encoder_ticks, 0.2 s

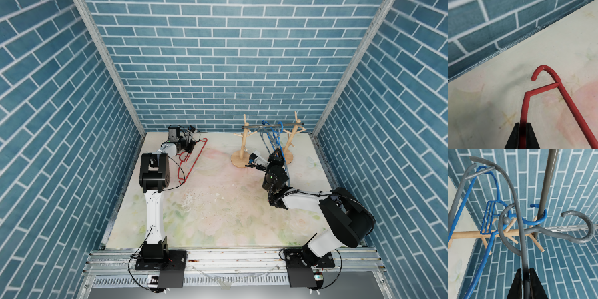R joints 35 90 36 60 56 -94, 393 -201 248, 93 -36 6, -6 1 100, 6. L joints 0 139 103 -6 30 24, 615 222 54, 64 -50 -59, -62 -79 0, 7. Camera -124 65 892, 63 -2 -77, -2 -100 2
2450,3068,2460,2733,2685,975,6,2052,3629,3218,1979,2391,2326,7

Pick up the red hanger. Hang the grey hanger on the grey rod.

2440,3113,2489,2820,2701,949,0,2052,3629,3218,1978,2391,2326,0
